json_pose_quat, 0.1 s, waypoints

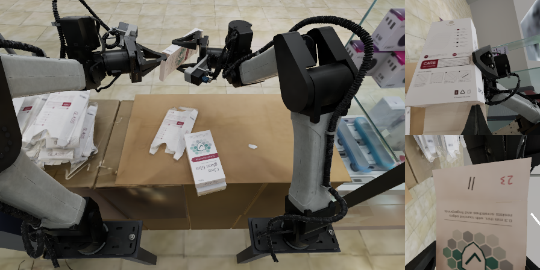R 457 49 200, 16 99 -2, 3 1 100, 77. L 396 86 232, 38 -91 -14, -23 -25 94, 0. Camera -85 -5 555, 58 -3 -82, -2 -100 2
{"right": {"position": [0.457, 0.049, 0.200], "rotation": [0.045, 0.066, 0.711, 0.699], "gripper": 0.077}, "left": {"position": [0.396, 0.086, 0.232], "rotation": [0.613, 0.756, 0.033, 0.227], "gripper": 0.000}}

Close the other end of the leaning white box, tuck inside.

{"right": {"position": [0.461, 0.043, 0.204], "rotation": [0.049, 0.067, 0.708, 0.701], "gripper": 0.074}, "left": {"rotation": [0.613, 0.757, 0.036, 0.224]}}
